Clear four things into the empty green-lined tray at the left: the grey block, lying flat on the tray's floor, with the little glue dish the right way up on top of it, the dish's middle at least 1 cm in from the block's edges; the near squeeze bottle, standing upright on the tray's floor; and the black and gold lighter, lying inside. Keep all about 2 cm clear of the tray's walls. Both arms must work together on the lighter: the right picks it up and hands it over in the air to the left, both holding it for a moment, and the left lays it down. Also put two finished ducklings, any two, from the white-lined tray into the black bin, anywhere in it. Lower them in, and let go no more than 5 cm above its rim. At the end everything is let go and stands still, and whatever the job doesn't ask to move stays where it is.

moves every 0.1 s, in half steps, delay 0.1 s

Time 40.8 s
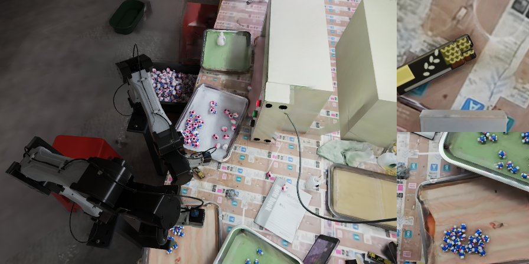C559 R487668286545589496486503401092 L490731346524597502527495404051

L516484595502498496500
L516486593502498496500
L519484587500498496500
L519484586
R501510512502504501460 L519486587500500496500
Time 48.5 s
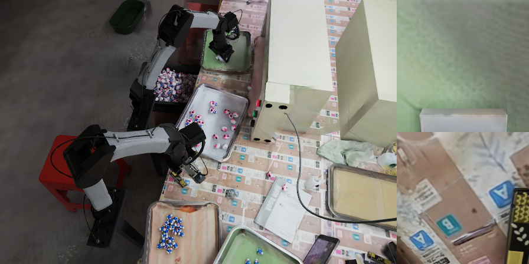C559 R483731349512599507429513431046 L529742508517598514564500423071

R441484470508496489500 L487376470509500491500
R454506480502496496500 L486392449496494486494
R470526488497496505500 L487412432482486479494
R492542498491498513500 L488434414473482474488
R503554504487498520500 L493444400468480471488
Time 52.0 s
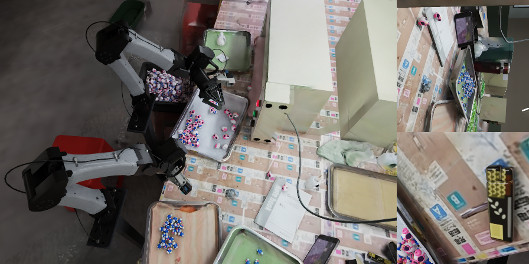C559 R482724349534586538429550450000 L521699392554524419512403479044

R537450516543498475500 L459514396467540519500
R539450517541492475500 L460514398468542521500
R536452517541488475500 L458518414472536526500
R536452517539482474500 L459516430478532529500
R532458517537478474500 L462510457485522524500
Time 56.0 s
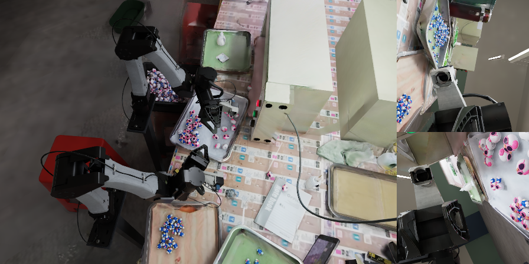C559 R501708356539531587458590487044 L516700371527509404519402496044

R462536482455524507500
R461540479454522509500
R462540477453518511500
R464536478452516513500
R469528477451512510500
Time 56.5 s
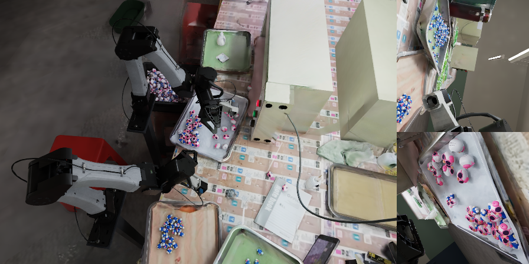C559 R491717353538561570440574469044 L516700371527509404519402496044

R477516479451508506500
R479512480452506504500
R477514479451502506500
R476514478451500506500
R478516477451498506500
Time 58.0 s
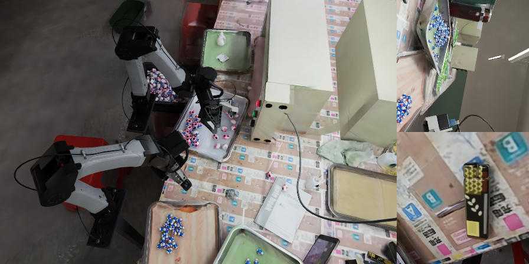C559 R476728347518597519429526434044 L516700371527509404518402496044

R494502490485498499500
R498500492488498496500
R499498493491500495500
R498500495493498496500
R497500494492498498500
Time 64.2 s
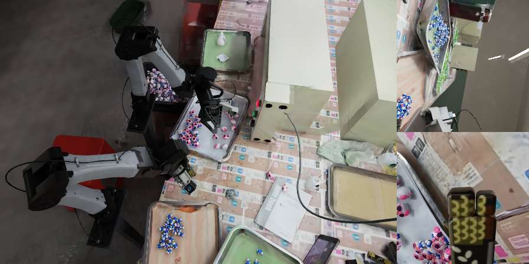C559 R488722352541579546432560458023 L516700371527509404518402496044

R530448516542484473500
R527448517540478472500
R527450517539474471500
R523460517538470473500
R518466517537466474500
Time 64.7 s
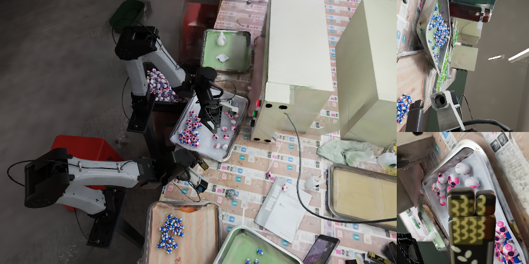C559 R498713354551556565448580472023 L516700371527509404518402496044

R514464517536464476500
R512464516535460478500
R510462515535460478500
R512456516536458476500
R515446515536456476500
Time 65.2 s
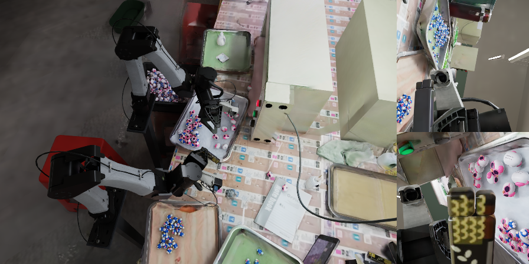C559 R506710357544529585467593486023 L516700371527509404518402496044

R517442514537456479500
R517440511536456481500
R508450507529462488500
R502462501522466496500
R495470497516476500500
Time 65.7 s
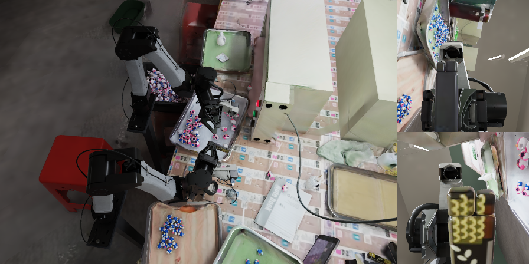C559 R512703361527504596483598501023 L516700371527509404518402496044

R495476493508484502500
R496480491504490502500
R500478491502494496500
R503478490501496494500
R504478488501498494500
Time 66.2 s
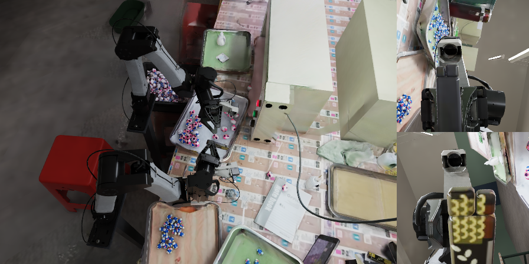C559 R511703361521501598479598503023 L516700371527509404518402496044

R503482490501498494500
R500486496
R498488499
R498490499
R500490500
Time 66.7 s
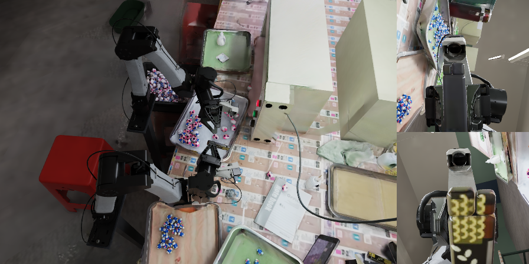C559 R511701360520501598479598503023 L516700371527509404518402496044

R501490498
R501490498
R500492500
R500492500
R500494500
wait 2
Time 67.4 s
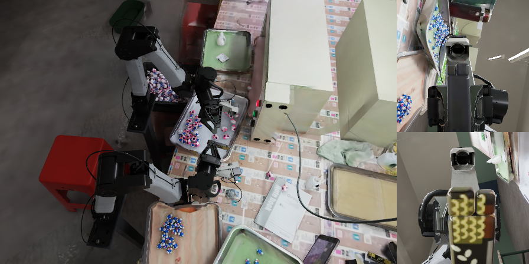C559 R511700360520500598481598504023 L516700371527509404518402496044

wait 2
L503502486
L507504474
L511510454502502505500
L515516447501500510500
L520510454501498507500
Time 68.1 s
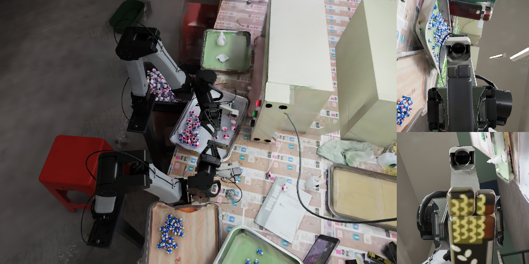C559 R511700360520500598481598504023 L515702366526510404519402495044

L525500461500496504500
L528498465
L525496466498498504500
L521496475
L517496477
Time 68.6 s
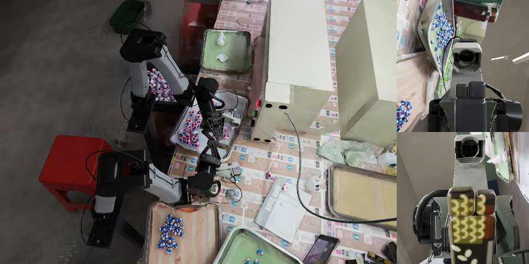C559 R511700360520500598481598504023 L517703360527511404521402494044

L517496477
L518496476
L518494476
L516494475
L515494476
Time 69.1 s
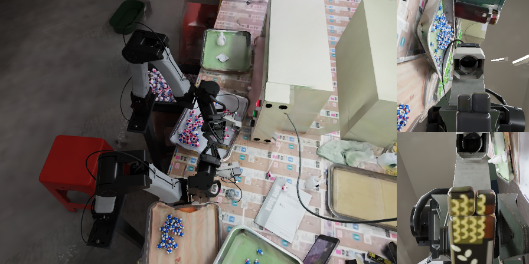C559 R511700360520500598481598504023 L518704357527511404521402494044

L514494483
L513494489
L513492489
L510492490
L510492490499502502494
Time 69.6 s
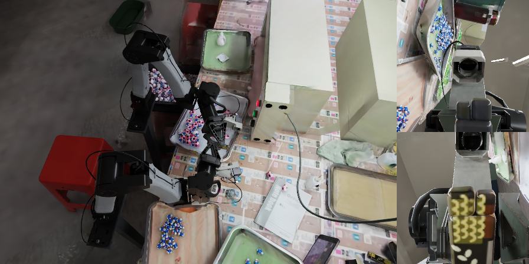C559 R511700360520500598481598504023 L519704356527511404521402495044

L507496492499500502494
L505498496499500502488
L502504496501500503488
L501500498500500500488
L501498498500500500488
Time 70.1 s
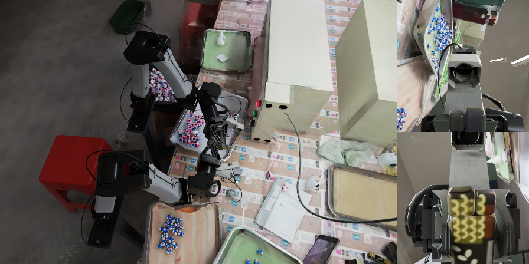C559 R511700360520500598481598504023 L520703355527511404522402495027

L500500500500500500488
L497502501500500500488
L497502501500500500494
L497502501502500501494
L497502501502500501494
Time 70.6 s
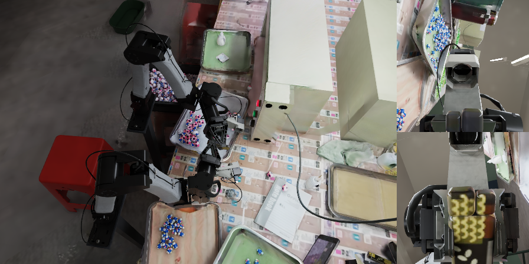C559 R511700360520500598481598504023 L520703355527511404521402495022

L497502501500500500504
hold
hold
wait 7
R500500500498500499522
R500500500500500500522
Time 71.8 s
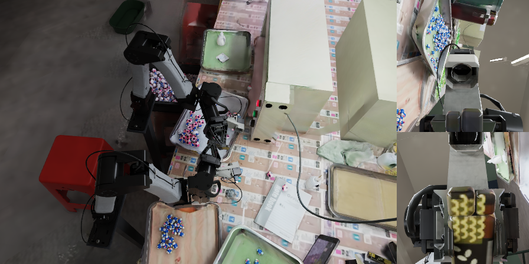C559 R511700360520500598481598504031 L520703355527511404521402495022

R500500500500500500513
hold
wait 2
R498500487499506502500 L498498517
R495498475499512502500 L493496535
R492498452499522502500 L488494560504500497500
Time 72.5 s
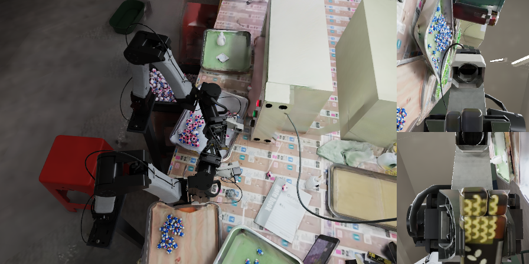C559 R511699359521500598482598504044 L519704355527511404523403495022

R488502434501532503500 L487488582507498492500
R488504425501538503500 L490484590511498483500
R488504425500538504500 L491480588516500475500
R490506426501538507500 L492480587521500470500
R492504427502538505500 L496476587522500464500
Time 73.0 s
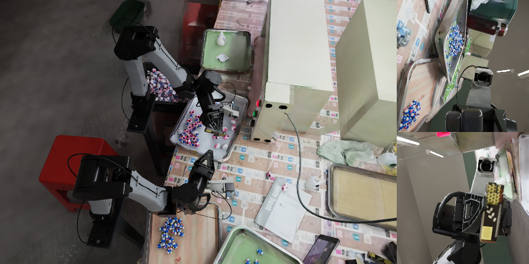C559 R508696345541500591486599507044 L517707373531522408530405487022

R492512439501532507500 L506468585520500459500
R494512453501526507500 L515458586521498452500
R495514472501518507500 L517456586523498453500
R497518485501512507500 L516456588524498456500
R499520490502508508500 L519458590526498457500
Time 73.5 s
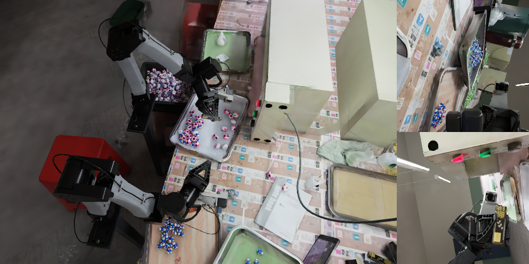C559 R507695337553499585488599509044 L515709391538533414527407476022

R498520492502506508500 L518458592526498457500
R497522494501506510500 L520462593527498458500
R497522494501506510500 L520466593528496461500
R498518495501504507500 L523474597530494466500
R500510496 L522484598529492472500
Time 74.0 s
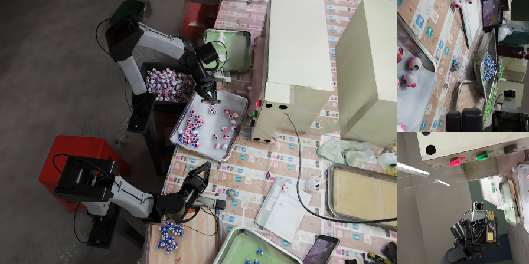C559 R507696337555500584486599509044 L515706407546539420519408466022

R499508497 L523488599529492477500
R500506500 L521490600529492480500
R500504500 L523490601530490482500
L523492601529490484500
L524492602529490488500
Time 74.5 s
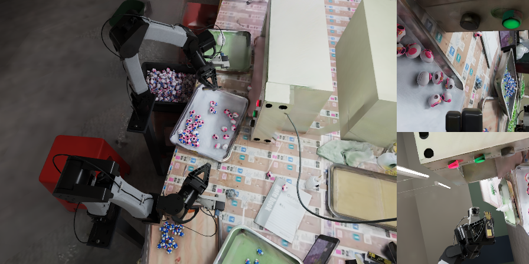C559 R507697336556501583484598510044 L518707427556549433517414452022

L523496601528488490500
L523496604527488492500
L522498603526486494500
L525500605527486496500
L524502602526486498500
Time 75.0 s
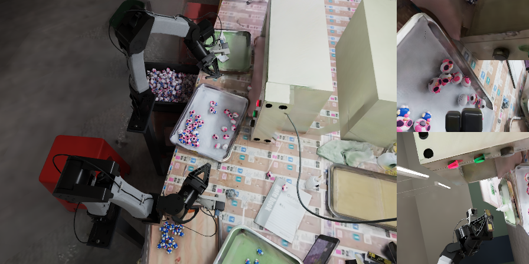C559 R507697336556501583484598510044 L521709443561557445520421442022

L529502607528484499500
L527502606527484501500
L529504607526484503500
L529506607528484504500
L529508607527482505500
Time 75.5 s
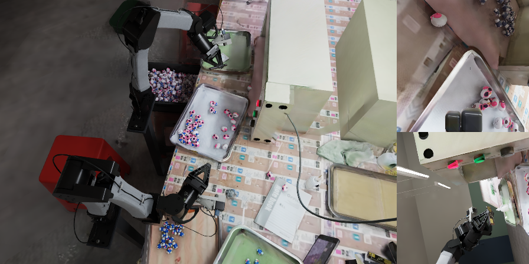C559 R507697336556501583484598510044 L525712461564566460528432432022

L529508607527482505500
L530508608526482507500
L530510608525480509500
L530510608525480509500
L528510608526480512500
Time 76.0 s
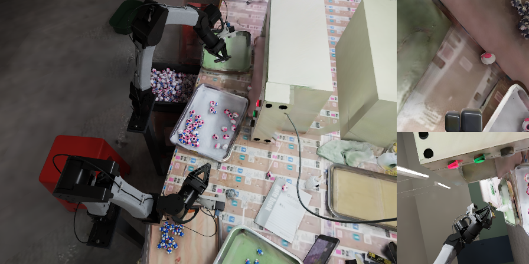C559 R507697336556501583484598509044 L532717479562576479538448424022

L528510611526480512500
L528512613527478513500
L527512610527480513500
L525512609527480513500
L525512609528480515500
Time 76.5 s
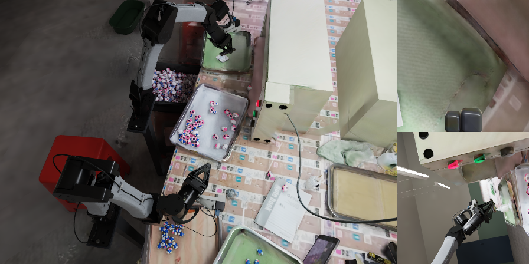C559 R507697336556501583484598509044 L538721497556583498549465420022

L526512607528480515500
L524514606529482518500
L522516603528482520500
L521522600530484521500
L521526596533484523500
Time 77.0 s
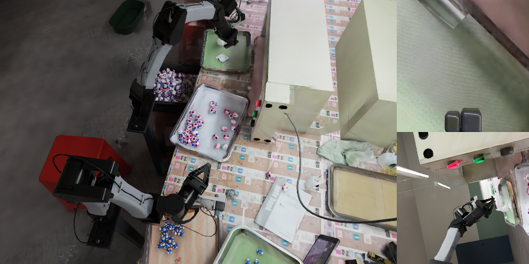C559 R507697336556501583484598509044 L543725515547587516559483421022

L518538576527488517500
L514546558522492514500
L509530539514496508500
L506526531509498505500
L510522524507500499500
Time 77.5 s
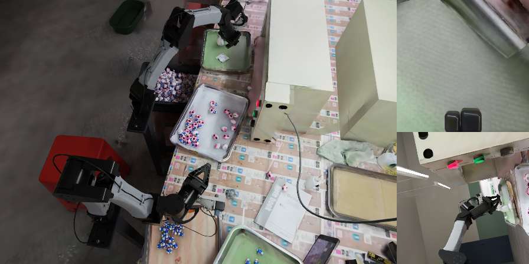C559 R507697336556501583484598509044 L545735525536589528565499424022

L513524523507500499500
L506522515
L501528510
L504524509501502503500
L502530505
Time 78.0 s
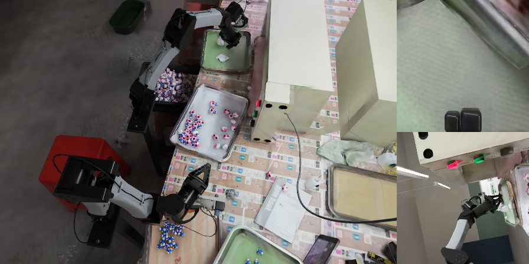C559 R507697336556501583484598509044 L546737527537588531565500424022

L500532504497502505500
L502526505
L502522508
L504516509500500500500
L506510510
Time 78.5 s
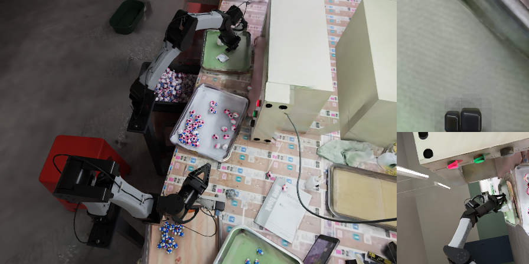C559 R507697336556501583484598509044 L545743526534589529564500423022

L506508510
L506504510
L508500511
L508500511501500498514
L508500511501500498514
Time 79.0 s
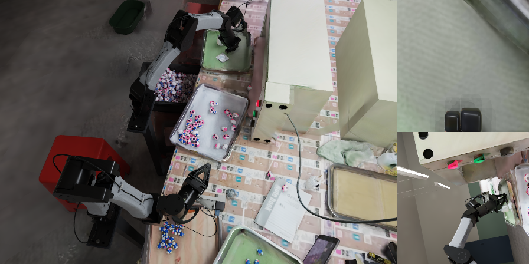C559 R507697336556501583484598509044 L546744527534589529564500423026

L504500509500500500509
L500500504
L498500504
hold
hold
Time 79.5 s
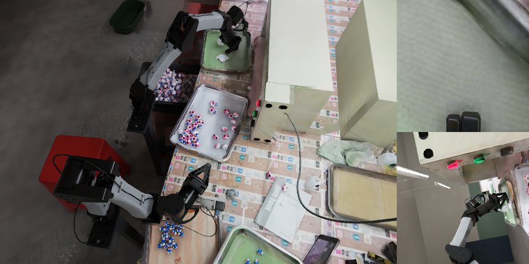C559 R507697336556501583484598509044 L547744528535589529564500423035

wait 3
L495484497503500499500
L492468493
L484444487504500497500
L478418481505500496500
L474396472506500494500
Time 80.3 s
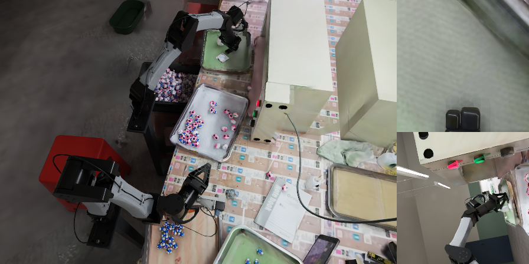C559 R507697336556501583484598509044 L545743526533590528564500423035

L474380468507500492500
L470396450501492494514
L467420434495484497514
L467452418488480498507
L472470410485476499500
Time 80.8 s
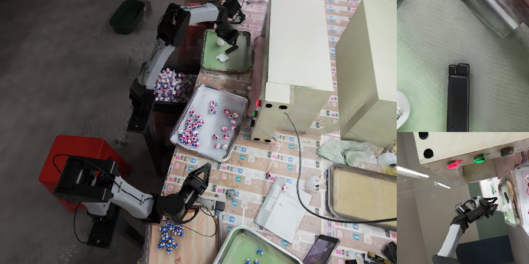C559 R507697336556501583484598509044 L540728520534589529566499425049

L472478405486474497500
L470476409488472496500
L471472411488472496500
L472470414489470494500
L472474414489470494500
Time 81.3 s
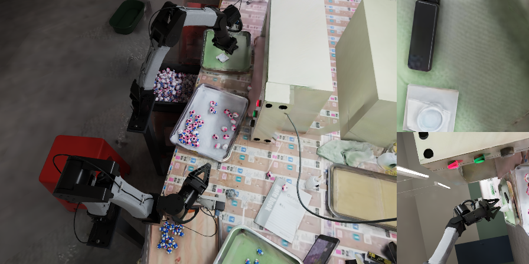C559 R507697336556501583484598509044 L535728502528593523575493434049

L468478412488470496500
L467480414488470496500
L465482413488470496500
L464484412488470496500
L463486409488470498500
